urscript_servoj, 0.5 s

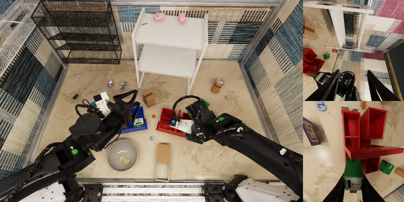R joints 33 76 46 -39 3 -43, 244 -162 86, 32 13 -94, 92 -28 27, 34. L joints -49 57 35 19 -14 -95, 273 60 301, 82 -57 -6, 10 3 99, 59. Camera -2 0 744, 52 1 -86, 0 -100 -1
servoj([0.5696, 1.3219, 0.7943, -0.6829, 0.0583, -0.7545]) # right
rq_move(164) # right
servoj([-0.8574, 0.9898, 0.6143, 0.3265, -0.2529, -1.6497]) # left
rq_move(93) # left

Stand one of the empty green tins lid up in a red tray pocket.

servoj([0.5425, 1.4468, 0.8931, -0.8005, 0.0196, -0.7845]) # right
rq_move(194) # right
